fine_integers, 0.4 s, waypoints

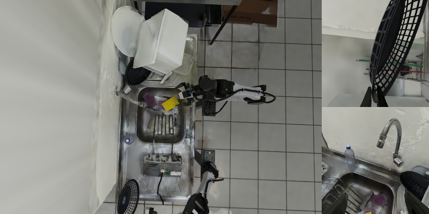R 275 -190 490, 91 29 -29, 33 -94 12, 77. L 493 500 339, 87 -50 -2, -7 -9 -99, 6. Camera 345 -62 1480, 0 -8 -100, -100 -4 0
27521,-18994,49035,-23891,-5205,-17978,7727,49283,49951,33895,-10252,15691,-16457,612

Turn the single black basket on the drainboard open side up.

27788,-16384,49418,-21909,-6615,-19148,7150,47271,47054,40981,-10618,15102,-17832,0
